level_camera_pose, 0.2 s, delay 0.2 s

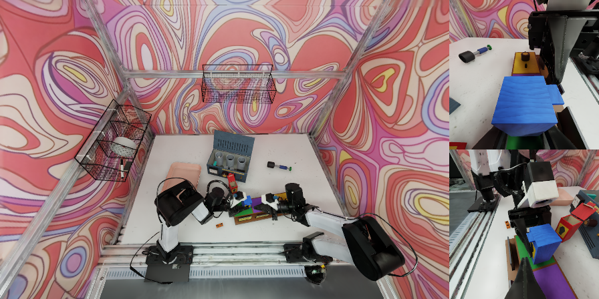R 149 793 296, -95 31 7, 8 1 100, 0. L 103 831 330, 94 31 17, 18 1 -98, 36. Camera 886, 0 77 64, 100 0 0
R537698324405531507508501600000 L526708333594531517518501402036

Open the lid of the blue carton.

R534698325405530508509500600000 L526708333594531517518501402021
